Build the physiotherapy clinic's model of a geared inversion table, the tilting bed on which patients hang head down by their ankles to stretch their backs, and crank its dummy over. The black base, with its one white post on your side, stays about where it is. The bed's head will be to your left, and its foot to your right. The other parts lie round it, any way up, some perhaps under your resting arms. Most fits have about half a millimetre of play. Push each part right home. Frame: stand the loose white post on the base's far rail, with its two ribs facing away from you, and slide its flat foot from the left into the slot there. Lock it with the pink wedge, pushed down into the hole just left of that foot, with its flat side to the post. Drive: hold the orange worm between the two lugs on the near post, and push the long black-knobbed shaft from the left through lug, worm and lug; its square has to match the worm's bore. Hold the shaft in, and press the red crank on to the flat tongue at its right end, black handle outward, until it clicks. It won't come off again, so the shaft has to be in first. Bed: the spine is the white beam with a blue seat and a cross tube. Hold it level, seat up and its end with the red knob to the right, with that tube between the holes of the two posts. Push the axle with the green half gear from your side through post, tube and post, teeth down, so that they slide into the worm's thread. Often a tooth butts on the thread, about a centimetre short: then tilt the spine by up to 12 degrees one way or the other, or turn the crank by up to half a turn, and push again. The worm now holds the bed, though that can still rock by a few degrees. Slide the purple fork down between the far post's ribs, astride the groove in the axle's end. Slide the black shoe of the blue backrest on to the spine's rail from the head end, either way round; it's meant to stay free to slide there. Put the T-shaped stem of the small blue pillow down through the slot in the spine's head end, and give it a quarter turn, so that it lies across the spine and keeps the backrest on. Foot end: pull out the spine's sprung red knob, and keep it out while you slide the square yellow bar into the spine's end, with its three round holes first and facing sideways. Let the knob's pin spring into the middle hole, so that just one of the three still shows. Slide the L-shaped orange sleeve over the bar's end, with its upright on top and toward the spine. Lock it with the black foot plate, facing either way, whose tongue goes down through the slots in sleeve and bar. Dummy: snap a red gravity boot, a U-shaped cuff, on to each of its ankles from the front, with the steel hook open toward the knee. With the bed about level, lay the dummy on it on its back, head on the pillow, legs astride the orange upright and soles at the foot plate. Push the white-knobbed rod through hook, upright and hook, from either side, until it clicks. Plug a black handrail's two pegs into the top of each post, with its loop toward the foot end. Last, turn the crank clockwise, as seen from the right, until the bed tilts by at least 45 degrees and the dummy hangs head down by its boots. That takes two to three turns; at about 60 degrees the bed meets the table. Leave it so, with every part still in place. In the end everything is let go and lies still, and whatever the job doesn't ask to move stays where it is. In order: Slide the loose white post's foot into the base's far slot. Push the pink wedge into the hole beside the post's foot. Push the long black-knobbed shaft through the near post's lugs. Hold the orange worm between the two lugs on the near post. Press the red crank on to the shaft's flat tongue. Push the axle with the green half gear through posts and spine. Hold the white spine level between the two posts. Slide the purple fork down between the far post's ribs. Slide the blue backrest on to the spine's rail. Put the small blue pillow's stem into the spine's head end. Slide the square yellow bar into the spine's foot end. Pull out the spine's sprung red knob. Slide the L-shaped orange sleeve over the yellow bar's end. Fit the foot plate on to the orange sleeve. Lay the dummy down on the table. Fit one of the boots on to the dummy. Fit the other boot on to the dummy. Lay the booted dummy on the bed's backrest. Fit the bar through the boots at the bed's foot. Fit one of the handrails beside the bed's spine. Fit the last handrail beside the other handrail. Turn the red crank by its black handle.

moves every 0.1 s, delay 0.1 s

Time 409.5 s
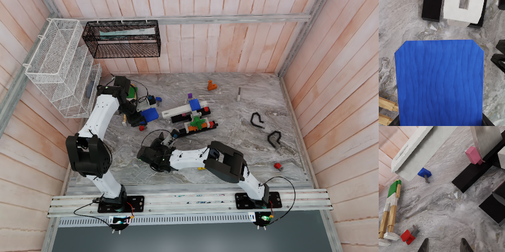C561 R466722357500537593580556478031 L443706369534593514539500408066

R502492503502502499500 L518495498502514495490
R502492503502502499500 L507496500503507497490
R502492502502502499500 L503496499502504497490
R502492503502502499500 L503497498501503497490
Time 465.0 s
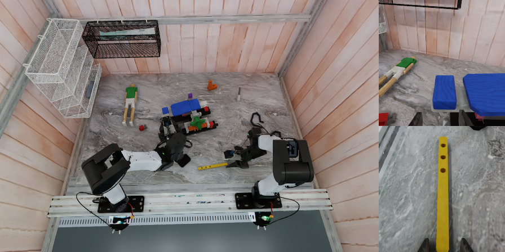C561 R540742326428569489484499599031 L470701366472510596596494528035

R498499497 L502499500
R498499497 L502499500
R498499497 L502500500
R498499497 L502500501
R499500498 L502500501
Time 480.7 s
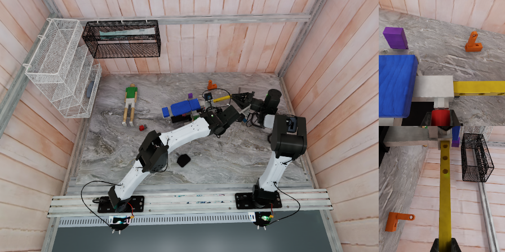C561 R548702398412505547493400498011 L516706382479551583596494527017

R501500503 L507503488498502501490
R501500503 L507503488498503501490
R501500503 L507503489498503501490
R501500503 L506503490498503501490
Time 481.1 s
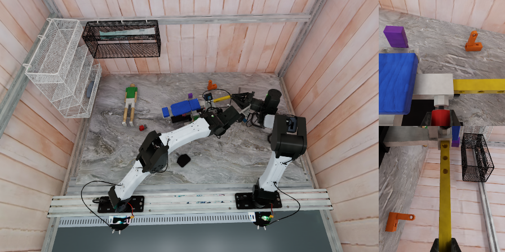C561 R548702398412506547493400498011 L516706382479551583596494527017

R501500503 L506503489498503501490
R501500503 L506503490498503501490
R501499502 L506503490498503501490
R501499502 L506503490498503501490
R501499502 L506503490498503501490
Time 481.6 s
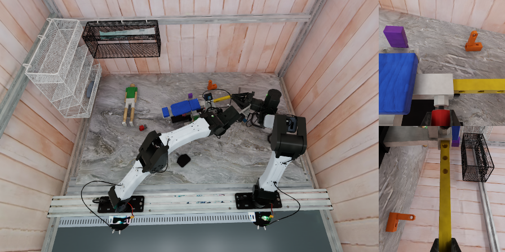C561 R548702398412505547493400498011 L516706382479551583596494527017

R501499502 L506503489498503501490
R501499502 L506503490498502501490
R501499502 L506502491498502500490
R501499502 L505502492497502500490
R501499502 L505502493497502500490
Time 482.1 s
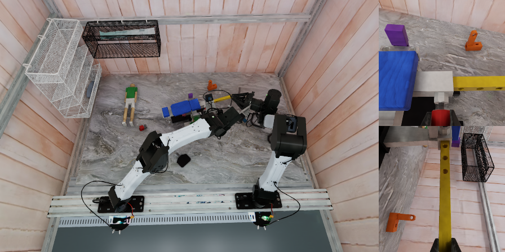C561 R548702398412505546493400498011 L516706381479551584596495527017

R501499502 L505502493497502500490
R501499502 L505502494498502500490
R501499502 L505502494498502500490
R501499501 L505502494498502500490
L505502493497502500490
L505502493497502500490
L505502494498502500490
L505502494498502500490
L505502494498502500490
R494499499 L502500498500501501490
R487499497500500501490 L498497503502499502490
R483499495 L499497503
R479499494 L499497502
R478499493500502501490 L499497502
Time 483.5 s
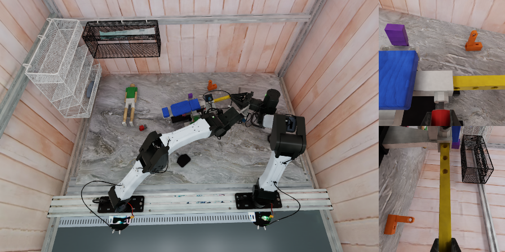C561 R545702398411505545493400497011 L516706381479551584596494528017

R480499492 L499497502
R483498493 L499497502
R487498495 L499497502
R490497496 L499497502
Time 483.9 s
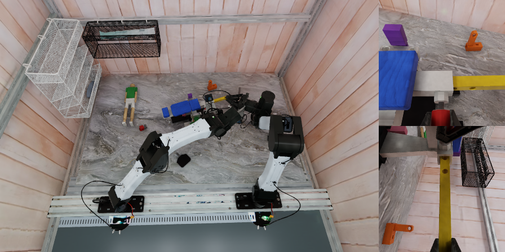C561 R541702397411505545493400497011 L516706381479550584596494528017

R490498496 L499497502
R491497496 L499497502
R492497496 L499497502
R493497496 L499497502
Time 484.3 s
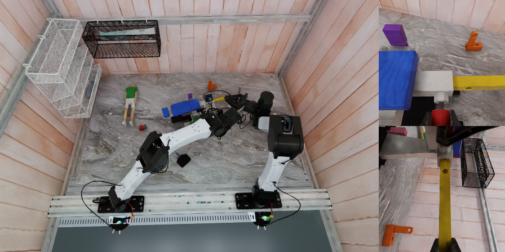C561 R540703396411505545494400497011 L516706381479550584596494528017

R494497497 L499497501
R494499496 L499497501
R495500496500502499490 L500497501
R496500496 L500497501
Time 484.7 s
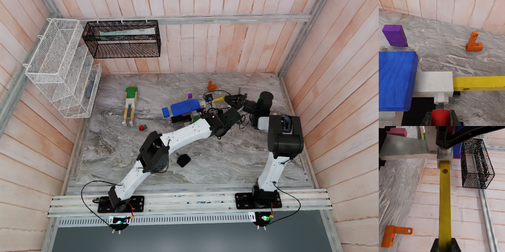C561 R539703396411505545493400497011 L516706381478550584596495528017

R496500496 L500497501
R496500496 L499497501
R496500496 L499497500
R496500496 L500497500
R497500496 L500497500
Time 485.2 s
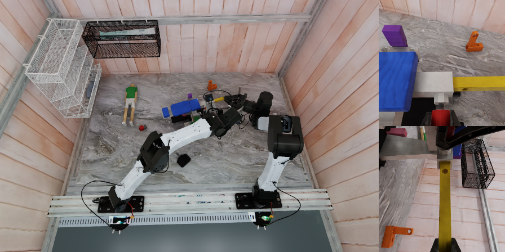C561 R539703396411505546493400497011 L516706381478550584596495528017

R497500497 L500497500
R500500498 L499497500
L499497501
L499497500
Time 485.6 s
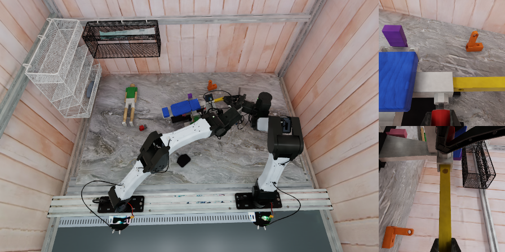C561 R538703396412505547493400497011 L516706381478550584596495528017

L499497500
L499497500
L499497500
L499497500
L499497500
L499497500
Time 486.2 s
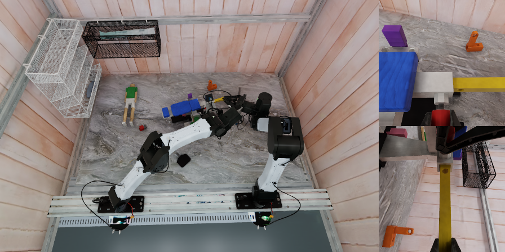C561 R538703395412505547493400497011 L516706381478550584596495528017

L499497500
R498501499499497501490 L498496504501499501490
R497501499499494503490 L496495507502498501490
R496501499499494503490 L494495509503498501490
R495501499499494503490 L492494510503498500490
R495501499499495502490 L492493511502498500490
R495500499499495502490 L491493511502497499490
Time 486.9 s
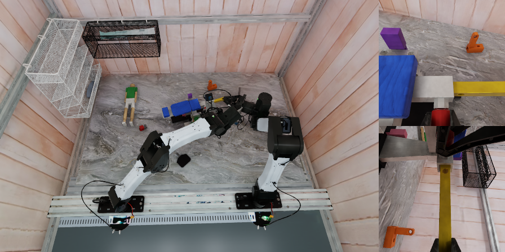C561 R538703395412505547493400498011 L516706383478549584596496528017

R495500499500495502490 L492493509502497499490
R494500499500495502490 L492493509502497499490
R494500499500495502490 L493493508502498499490
R494500499500495502490 L493493508502498499490
R494501499500495502490 L493493508502498499490
R495500499500495502490 L493493508502498499490
R498500500500498501490 L498496502500500498490
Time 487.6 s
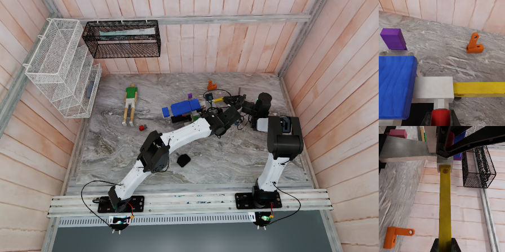C561 R538703396412505547494400498011 L516706383478549584596496528017

R501499501500500499490 L504499497498502497490
R500500501 L502499498498502497490
R500500501 L501498499498501497490
L501498499498501497490
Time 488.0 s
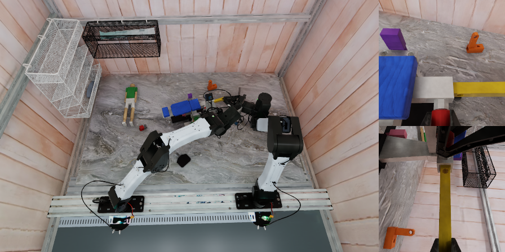C561 R538703396412505547494400498011 L516706383478549584596496528017

L501498499498501497490
L501498499498501497490
L501498499498501497490
L501498499498501497490
L501498499498501497490
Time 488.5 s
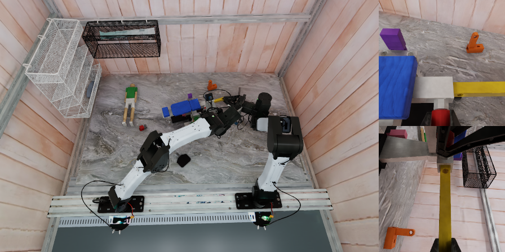C561 R538703396412505547494400499012 L516706383478549584596496528016

L501498499498501497490
L501498499498501497490
L501498499498501497490
L501498499498501497490
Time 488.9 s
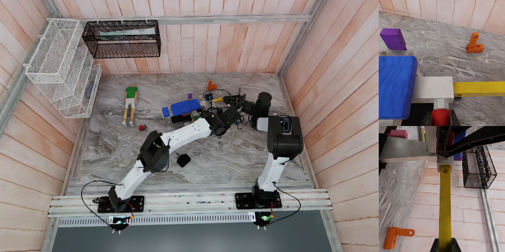C561 R538703396411505546493400498012 L516706383478550584596496528016

hold
hold
hold
R500500499500500500514 L501499499499501498515
R500500499500500500512 L501499499499501498515
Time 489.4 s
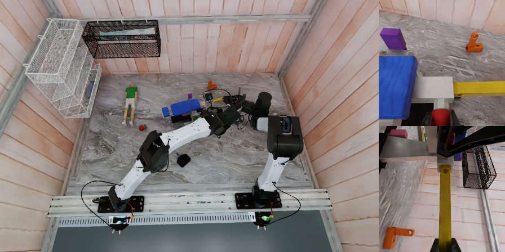C561 R538703396411505546493400498012 L516706383478550584596495528017

R500500500500500500510 L501499499500500499513
L500498501
L499499502
L498499502
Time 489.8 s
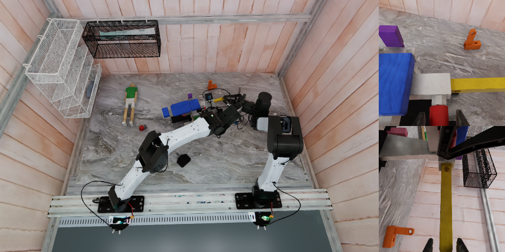C561 R538703396412505547493400498023 L517706382481552583596494526030

R509499493499498501500 L497491497503497501500
R519499487499497501500 L496482492505496501500
R526499484498498501500 L497478483504497504500
R529500481496499501500 L497474477503499506500
R523496484488504503500 L490480476498505515508
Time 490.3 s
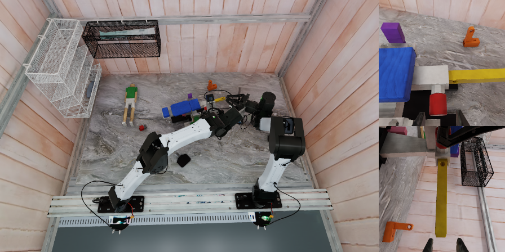C561 R543701395412505547493400497023 L518704378481553583597496525030

R516491489481508505500 L482488478493510524508
R506483494475512507506 L477494480490514529511
R501480500470515509506 L477500480487518532507
R500487504465518511506 L481505478485521533510
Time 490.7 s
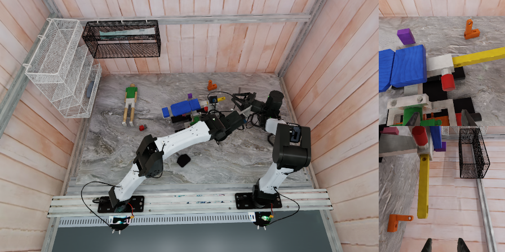C561 R547694392416508553496400508027 L515699370481556581598514513042

R500493508461520512500 L484506477484523532507
R499499510459521513500 L486507477483524531511
R500503512459522514500 L486508477483525531507
R499505513459524515506 L486510478484525531510
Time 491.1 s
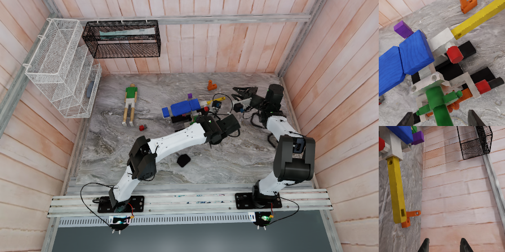C561 R546686394425518564508407536030 L511700363483564575590540486054

R499506513460525515506 L486512477484526530507
R497511516460526515506 L486514478484527529511
R497515519461527516500 L486514478484528528508
R496517522462528516500 L487514479484528527511
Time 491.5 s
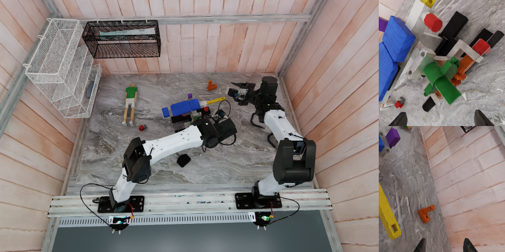C561 R543684399436532570529425560037 L507702355484572568569557456067

R495523526463530516500 L488515479484529527508
R493530530463531516500 L489517479484530526511
R492532532464532516500 L488519479484530526508
R491537537467532515500 L488520480484530525509
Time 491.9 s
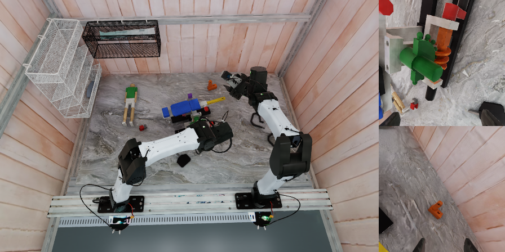C561 R539684407449546573554451568038 L504706349485579560539560430081

R490543541468533515500 L489521480484531524506
R489552542471531513500 L488523480484531524500
R489558541474529512500 L488523480484532524500
R490564538477526510500 L490524482485532522500
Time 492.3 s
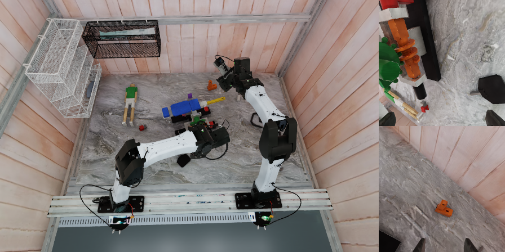C561 R533692420463559571576476560038 L501712342484585551502551414088

R491567536479523509500 L491525483485532520500
R493567533482520508500 L490526483485532520500
R494568529484517507500 L489527483484532519500
R496564523487514506500 L487530483484531520500
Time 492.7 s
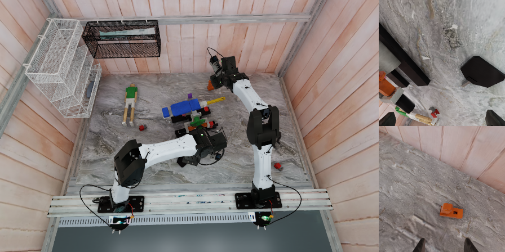C561 R529709432472569566588491547038 L498719336481589541466534412088

R496560519489512505500 L485533483483529521500
R497551515491509504500 L486529485485526519500
R497544512493507504500 L486527486486523517500
R499529507496504502500 L486526488488519516500
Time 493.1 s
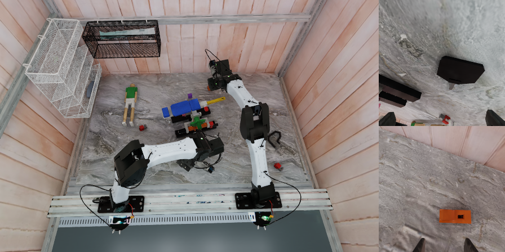C561 R528723438476575562593499538038 L494726331477591533439513422088

R501518503498502500500 L486525490489516514500
R501512502 L493517493493510509500
R500511502 L498512494495505504500
R500512502 L500509496497502502500
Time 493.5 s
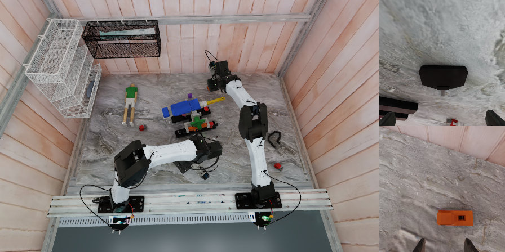C561 R528726438477576561593499536038 L492729328475592529427502431088

R500511502 L499509498498500502500
R499511502 L497508499499500503500
R499511502 L496507499499500504500
R499512502 L495507500499500504500
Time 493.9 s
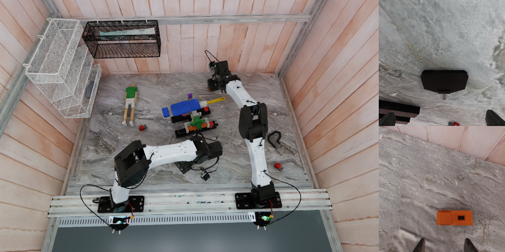C561 R528726439477576561593499536038 L493730328476593528426502432088

R499512502 L495507500499500504500
R499511502 L495507500499499504500
R499511502 L495507500499499504500
R499512502 L495507500500499504500
R499512502 L495507500500499504500
R499512502 L495507500500499504500
R499511502 L495507500499499504500
R499512502 L495507500499499504500
R500514502498500503500 L490511505500499505500
R500517503498501505500 L485515511501499507500
R501520504498501505500 L484519512501499507500
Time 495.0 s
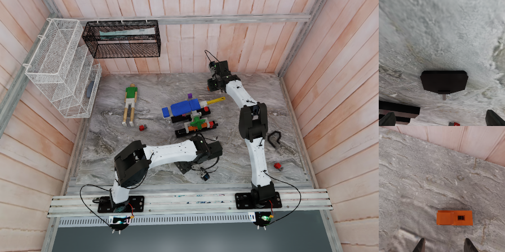C561 R528726439477576561593499536038 L493730328476593528426501433088

R502523504498501505500 L486520513502500507500
R498525506498501504500 L488521512501499506500
R495527507497501503500 L489523511501499506500
R494530508497501502500 L489525510501499506500
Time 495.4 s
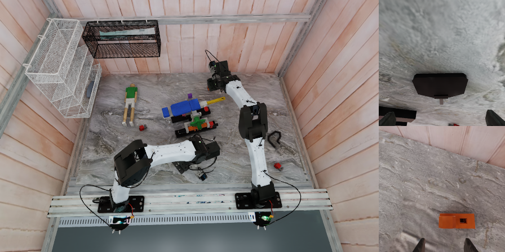C561 R528726439476575562593501536038 L490734329474592529426500433088

R495528509497500502500 L488526510501499506500
R497525509497501501500 L488525509500499506500
R496523509 L488525510500499505500
R495524508 L490520509500499505500
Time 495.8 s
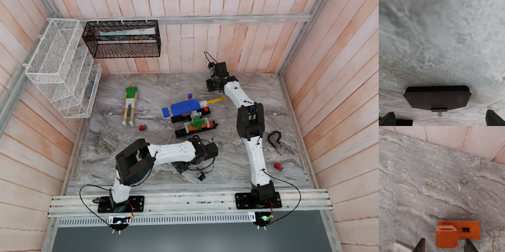C561 R527731443476575562594501535038 L488739330473592529426499433088

R495527506497500501500 L491515507500499505500
R496526502496500501500 L493511506501499505500
R496523500496500501500 L493510505501499505500
R497518499497500501500 L499507501500499502500
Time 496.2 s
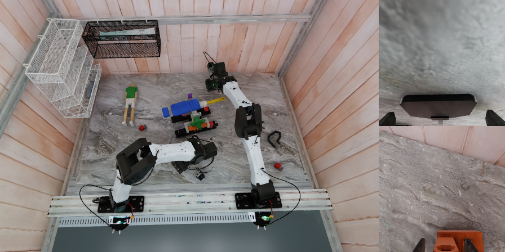C561 R526734445476575561594502535038 L488741331473592529426499433088

R497515499 L505505496499499499500
R499512500499500500500 L504505497
R500509500500499498500 L503505498
R500509500 L501505499
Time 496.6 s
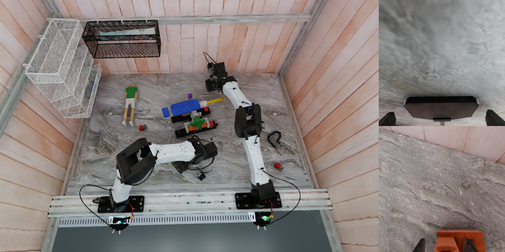C561 R526734445476575561594502535038 L489741331474592528426500433088

R500510500 L500504500
R500509500 L499504500
R499509500 L499504500
R499509500 L499504501
R499509500 L499504500
R499509500 L499504500
R499509500 L499504500
R499509500 L499504501
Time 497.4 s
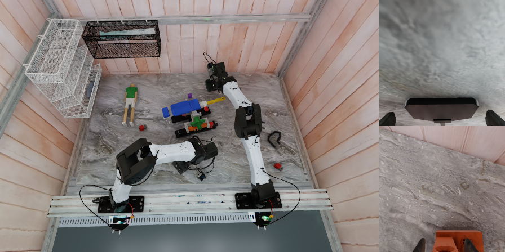C561 R526734445476575561594501535038 L489741331475593528426500433088

R499509500 L499504501
R499509500 L499504501
R499509500 L499504500
R499509500 L499504500
R500509500499500500462 L499507500
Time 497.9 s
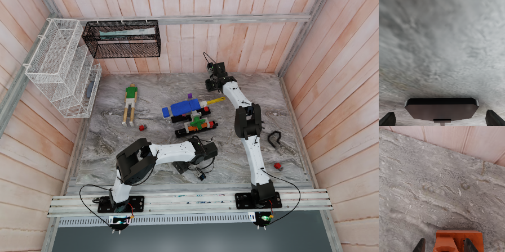C561 R526734445476575562593500536038 L489741331475593528426500432088

R500509500499500500462 L499509500
R500509500499500500483 L499509500
R500509500499500500483 L498509500
R500509500499500500483 L497508499499499503500
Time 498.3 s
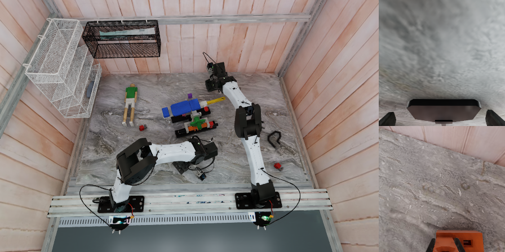C561 R526734445476575562593500536018 L490741331475593528426501432088

R500509500 L497508499499499503500
R500509499 L497505499
R500509498 L498502500499500502500
R500509498 L498501500
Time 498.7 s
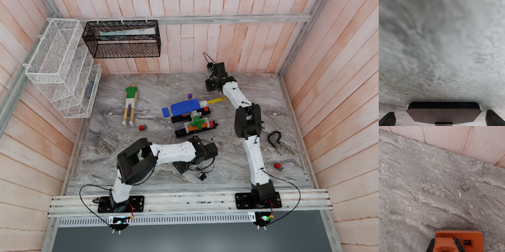C561 R526734446476574562593500536018 L490742331475593528427501432088

R500509497 L498502500
R501509496 L498502500
R500509496 L498501500
R501509496 L498501500
R500509496 L498502500
R500509496 L498502500
R501509496 L498502500
R501509496 L497502500
R501509496 L498501500
R500509496 L498501500
R501509496 L498501500
R501509496 L497502500
R501509496 L497502499
R500505498499500500490 L497503499
R499501500 L497504500
L497504500499500502460
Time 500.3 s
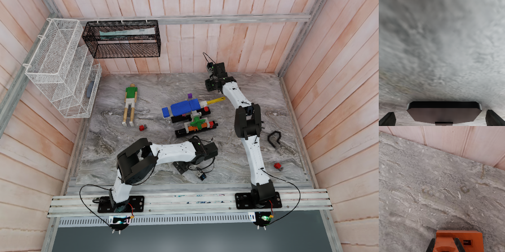C561 R526734446476574563593500536018 L490742331475593528427501432088

L497504500499500502460
L498504500499500502460
R500501498 L498504500499500501460
R500501498 L498504500499500501460
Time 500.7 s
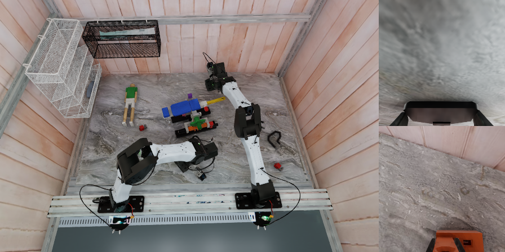C561 R526734446476574563593500536018 L490742331475593528427501432064

R500501498 L498504500499500501460
R500501498 L498504500
R500501498 L498504500
R500501498 L498504500
R500501498 L498503501
